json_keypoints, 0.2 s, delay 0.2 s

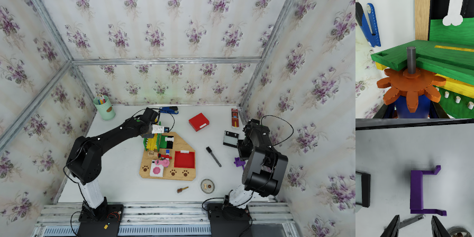R 258 -417 99, -1 -5 -100, -100 6 0, 41. L 417 97 137, 56 -3 -83, -83 5 -56, 43. Camera -127 -60 887, 64 -1 -77, -1 -100 0
{"right": {"points": [258.5, -412.1, 219.3, 288.0, -419.4, 99.2, 227.1, -415.6, 99.5]}, "left": {"points": [349.3, 100.0, 236.4, 390.4, 98.6, 119.4, 442.7, 95.2, 154.8]}}

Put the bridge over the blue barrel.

{"right": {"points": [258.5, -412.1, 219.3, 287.8, -419.4, 99.2, 227.3, -415.6, 99.5]}, "left": {"points": [352.0, 99.8, 235.1, 412.4, 96.8, 130.9, 428.8, 95.8, 142.4]}}
